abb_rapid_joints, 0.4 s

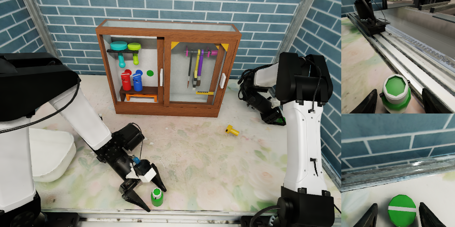R joints -6 143 102 -56 60 98, 415 -491 19, -16 -85 -51, -98 18 1, 57. L joints -42 112 33 3 70 74, 78 18 22, -58 -74 -33, -79 61 3, 66. Camera -118 -12 522, 74 -2 -68, 1 -100 3
T_ROB_R: MoveAbsJ [-5.7,142.5,101.9,-56.3,59.5,98.0], vmax, fine, tool0;
T_ROB_R: g_MoveTo 56.9;
T_ROB_L: MoveAbsJ [-42.3,111.9,32.6,3.3,70.3,73.5], vmax, fine, tool0;
T_ROB_L: g_MoveTo 65.8;

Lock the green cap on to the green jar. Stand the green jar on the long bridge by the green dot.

T_ROB_R: MoveAbsJ [-5.7,142.6,102.4,-56.8,59.4,98.4], vmax, fine, tool0;
T_ROB_R: g_MoveTo 57.5;
T_ROB_L: MoveAbsJ [-42.3,111.8,32.7,4.8,70.2,73.0], vmax, fine, tool0;
T_ROB_L: g_MoveTo 65.9;
